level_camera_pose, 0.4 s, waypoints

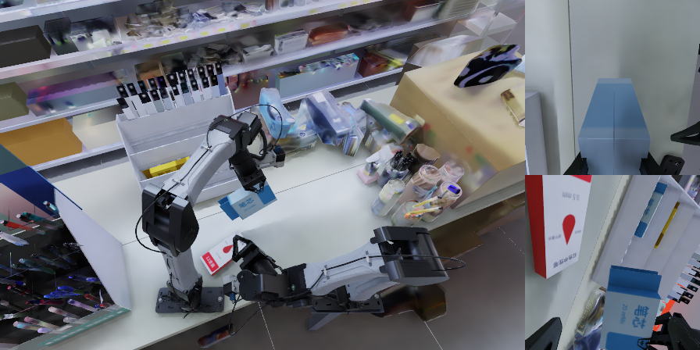R -64 762 273, -49 35 80, -46 -88 11, 92. L -29 699 436, 30 95 -8, 37 -19 -91, 36. Camera 886, -2 83 56, 100 2 0
R484690318451535580454412511092 L493675359530595492537481409036

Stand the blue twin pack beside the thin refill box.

R481694306440538570449414503092 L482672372512599504538500407000
